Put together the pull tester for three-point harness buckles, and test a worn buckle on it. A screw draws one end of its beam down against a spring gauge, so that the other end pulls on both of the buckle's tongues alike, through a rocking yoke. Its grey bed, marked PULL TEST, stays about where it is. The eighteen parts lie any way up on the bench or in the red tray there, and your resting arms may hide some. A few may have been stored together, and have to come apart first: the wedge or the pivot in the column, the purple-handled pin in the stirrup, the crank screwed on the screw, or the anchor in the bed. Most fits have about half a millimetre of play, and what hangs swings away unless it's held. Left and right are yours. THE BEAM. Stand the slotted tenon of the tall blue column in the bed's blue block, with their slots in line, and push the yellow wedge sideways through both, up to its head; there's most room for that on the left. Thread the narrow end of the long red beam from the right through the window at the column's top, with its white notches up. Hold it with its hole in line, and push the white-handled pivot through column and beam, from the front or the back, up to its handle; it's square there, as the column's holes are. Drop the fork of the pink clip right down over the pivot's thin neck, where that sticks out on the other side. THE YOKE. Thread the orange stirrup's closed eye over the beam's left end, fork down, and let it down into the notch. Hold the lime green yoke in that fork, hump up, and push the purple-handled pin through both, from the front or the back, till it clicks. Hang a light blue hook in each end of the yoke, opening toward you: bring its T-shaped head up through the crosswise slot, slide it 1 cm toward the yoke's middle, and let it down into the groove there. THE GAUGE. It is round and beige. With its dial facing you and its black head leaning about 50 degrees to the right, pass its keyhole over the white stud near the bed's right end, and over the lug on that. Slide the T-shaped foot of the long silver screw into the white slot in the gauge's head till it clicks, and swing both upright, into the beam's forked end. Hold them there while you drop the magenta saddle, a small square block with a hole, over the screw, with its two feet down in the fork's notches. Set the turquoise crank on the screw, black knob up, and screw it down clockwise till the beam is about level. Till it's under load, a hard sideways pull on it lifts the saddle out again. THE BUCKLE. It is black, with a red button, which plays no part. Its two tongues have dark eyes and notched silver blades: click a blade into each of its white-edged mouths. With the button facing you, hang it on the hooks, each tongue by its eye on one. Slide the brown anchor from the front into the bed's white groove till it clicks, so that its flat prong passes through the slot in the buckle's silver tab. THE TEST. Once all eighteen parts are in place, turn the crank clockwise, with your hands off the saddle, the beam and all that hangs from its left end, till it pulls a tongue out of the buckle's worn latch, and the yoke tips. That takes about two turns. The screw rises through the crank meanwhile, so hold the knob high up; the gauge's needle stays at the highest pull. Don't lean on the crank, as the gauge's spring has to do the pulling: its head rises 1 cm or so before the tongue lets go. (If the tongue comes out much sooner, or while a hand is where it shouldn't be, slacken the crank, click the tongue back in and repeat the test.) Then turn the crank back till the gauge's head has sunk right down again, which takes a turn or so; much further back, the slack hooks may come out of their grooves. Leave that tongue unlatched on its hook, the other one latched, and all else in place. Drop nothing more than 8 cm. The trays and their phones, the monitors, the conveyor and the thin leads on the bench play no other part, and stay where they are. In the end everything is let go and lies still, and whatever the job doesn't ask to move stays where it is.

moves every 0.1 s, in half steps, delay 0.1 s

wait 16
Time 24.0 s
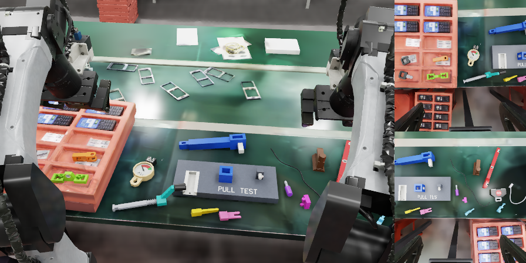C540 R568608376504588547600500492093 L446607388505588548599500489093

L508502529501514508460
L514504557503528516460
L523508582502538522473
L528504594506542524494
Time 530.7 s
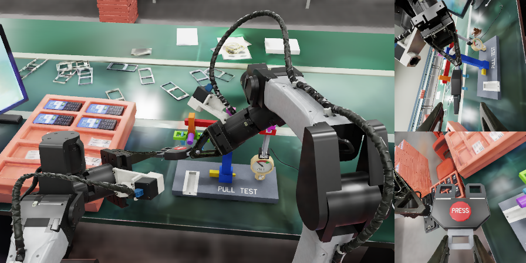C540 R502630377421562498534546582030 L484626366575526561507588453046

R500506498512488505490 L496492524508490501500
R498504498506492504490 L501496518504494498500
R500504498502496504490 L507504511500498498500
R498504498 L512508505496502498500
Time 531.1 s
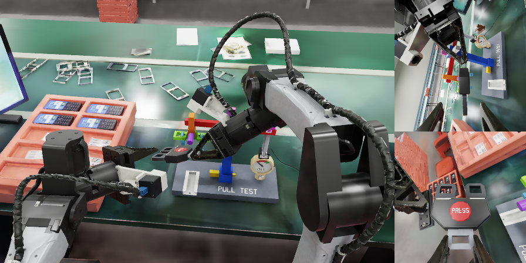C540 R502631377421562498531541586030 L485626368574525563507590456046

R498504498 L514510505496504500500
R498504498 L510508505
L506506506
L502502506
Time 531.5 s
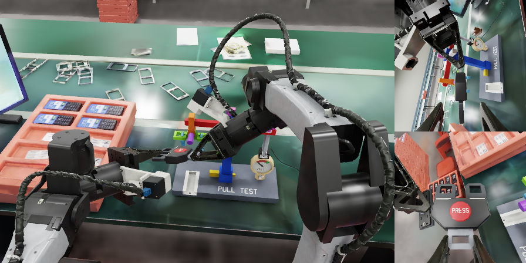C540 R502631377421561498530542586030 L487627368575526561506589454046

L500500506
L500500504
L500500504
hold
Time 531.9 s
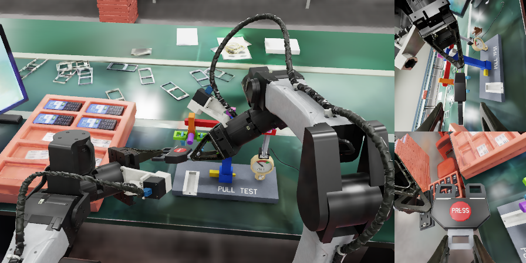C540 R502631377420560498529542586030 L486627368575526561506589455046

hold
hold
hold
hold
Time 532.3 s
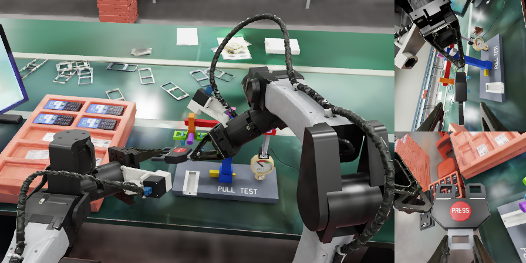C540 R502631377420560498529542586030 L486627369575526561507589454046

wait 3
L505496516504494498500
L508490533508488499500
L518498529504492498500
L519502521500496500500
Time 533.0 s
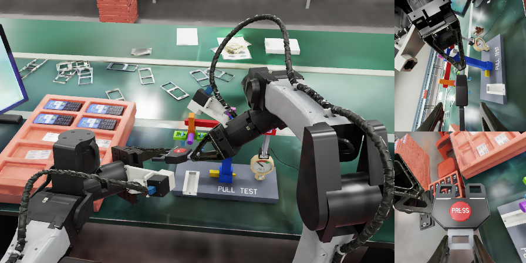C540 R502631377420560498529542586030 L489628371574526562507589455046

L517506513498500500500
L511498515502498498500
L507492519506494498500
L505486520508492497500
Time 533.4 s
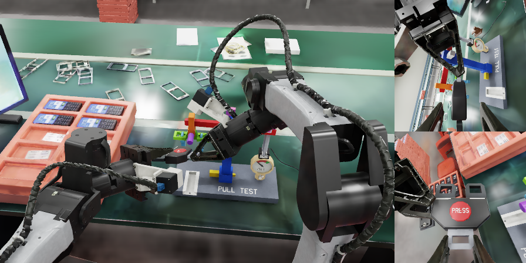C540 R502631377420560498529542586030 L492629373574526561507588454046

L505488516506496498500
L507496513
L510502507500500500500
L508500503
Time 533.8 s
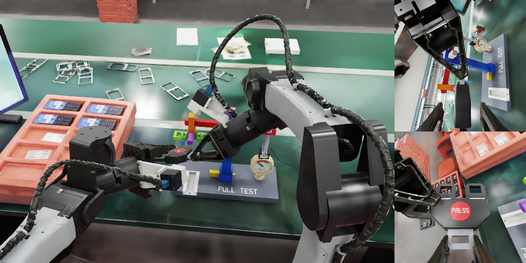C540 R502631377420560498529542586030 L493629374574526562507589454046

L502498504
L498494504
L498496502
L498496502
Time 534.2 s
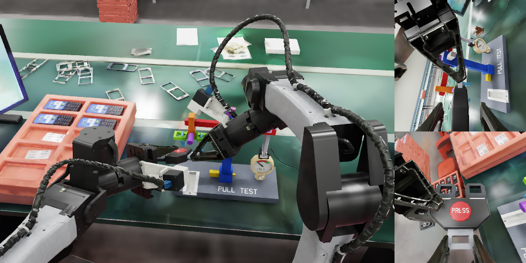C540 R502631377420560498529542586030 L494630374574526562507588454046

L498496502
L498494502
L500496502
hold
hold
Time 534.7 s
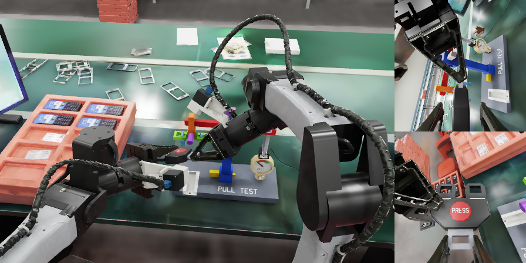C540 R502631377420560498529542586030 L494629374574526562507589454046

hold
hold
hold
L500500498500500500460
L500500500500500500460
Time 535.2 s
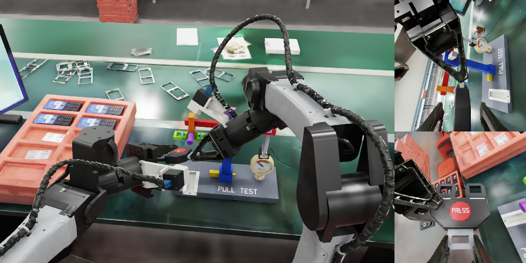C540 R502631377420560498529542586030 L494629375574526562507589454027

L500500500500500500473
L500498500500500500483
L500498500500500500483
L500498500500500500483
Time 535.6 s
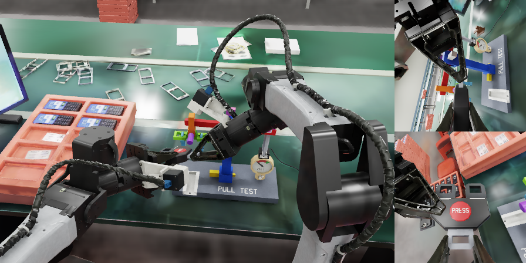C540 R502631377420560498529542586030 L494629374574526562507589454017

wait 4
R500500500500500498515
R502502500502500498515
R502500500502500498514
L500496500
L500494500
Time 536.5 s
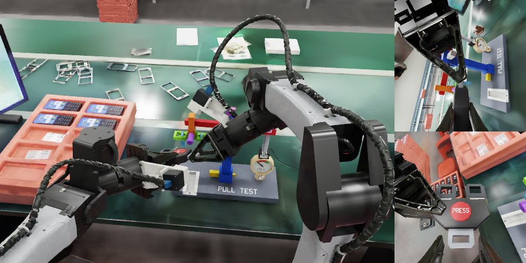C540 R502631377420560498529542586044 L494630374574527562507588453017

L500494500
L500494500
L502494500
L502494500
L502494500
L500494500
L500494500
L500494500
L500494500
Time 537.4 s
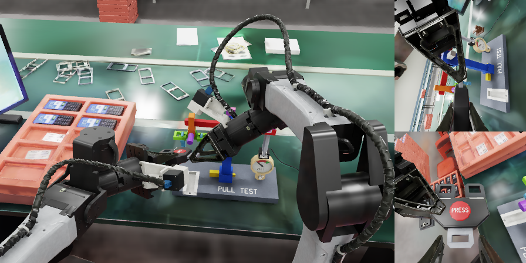C540 R502631377421561498530542586044 L494630374574527562507588453018

L502494500
L502494500
L500496500
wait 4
R508494501
R518486501
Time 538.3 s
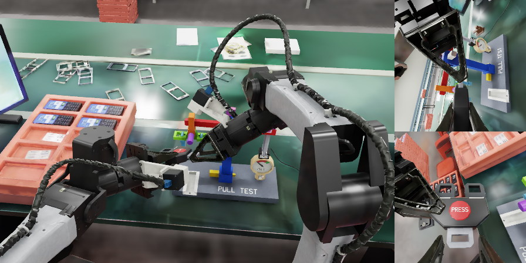C540 R503631377421561498529541586044 L494630374574526562507588454018

R529476492496498500500
R535466482494494500500
R535468490496496502500
R532476500496500502500
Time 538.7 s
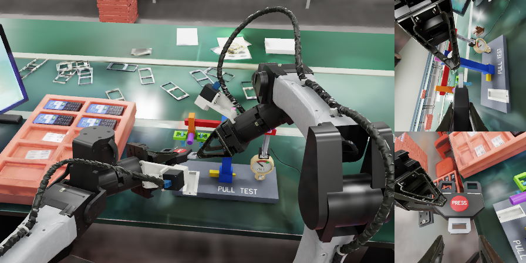C540 R508626377421561500529538588044 L494630374574526562507588454018

R529504492492510505500 L500498502489496491490
R523522480487518507500 L500496502475492482490
R528546468491526507500 L500496504464490473490
R534552470501534508500 L500498504456488471490
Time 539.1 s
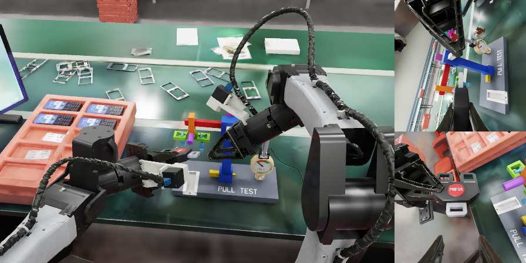C540 R513631373421562503535542584044 L494628374575525562513585449018

R525532490506528506500 L500506502461490477490
R528536506510528505500 L500510502461490479490
R533544516512530501500 L500512502459490479490
R540554509510532501500 L500512502461490479490
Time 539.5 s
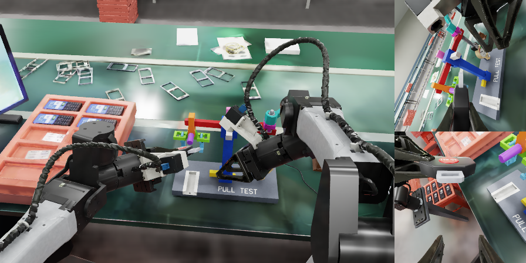C540 R518638369422561517547539579044 L494627375575527561524575438018

R547556517514536497500 L500514504457490479490
R552556530519538493500 L500514504455488477490
R546550533517534493500 L500512504459490479490
R553548542517534491500 L500514502459490479490
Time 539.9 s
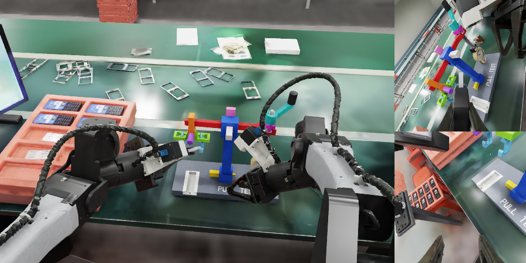C540 R525649368428561533561534571044 L494628376575529559533561428018

R559544552519536489500 L498516502457490479490
R555538548517532489500 L498516502461490481490
R559534550519536489500 L500518502457490479490
R566530557523538488500 L500518500455490479490
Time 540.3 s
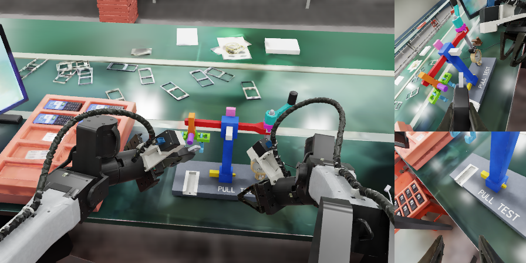C540 R534658373439562549575525562044 L495629377575532557542544420018

R559522550521534489500 L500516500461490481490
R566516557521536487500 L500518500459490481490
R574510563525538488500 L500520500455490479490
R564510555521534489500 L500518500461492483490
